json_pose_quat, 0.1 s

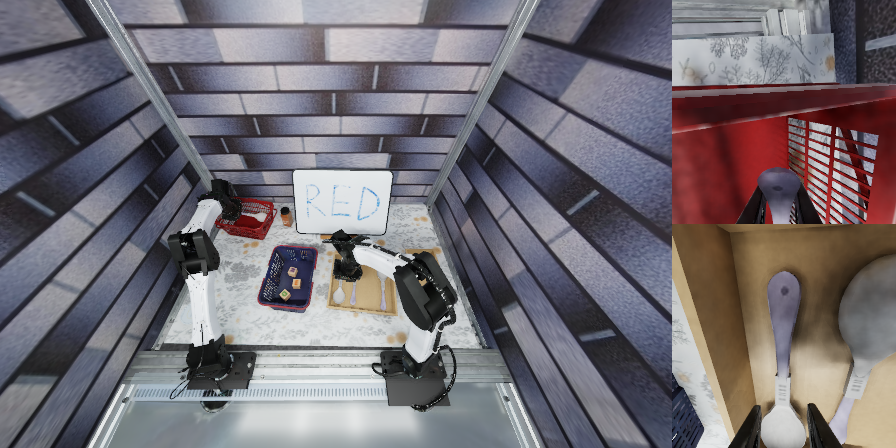R 280 -87 50, 1 17 -98, -12 -98 -17, 34. L 612 420 79, 52 10 -85, 85 -17 50, 22. Camera -50 -58 799, 63 0 -77, -1 -100 0
{"right": {"position": [0.280, -0.087, 0.050], "rotation": [0.087, -0.994, 0.060, 0.000], "gripper": 0.034}, "left": {"position": [0.612, 0.420, 0.079], "rotation": [0.137, 0.727, 0.629, 0.240], "gripper": 0.022}}

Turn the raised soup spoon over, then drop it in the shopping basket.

{"right": {"position": [0.277, -0.084, 0.035], "rotation": [0.086, -0.995, 0.059, 0.002], "gripper": 0.033}, "left": {"position": [0.619, 0.424, 0.082], "rotation": [0.144, 0.723, 0.626, 0.254], "gripper": 0.036}}
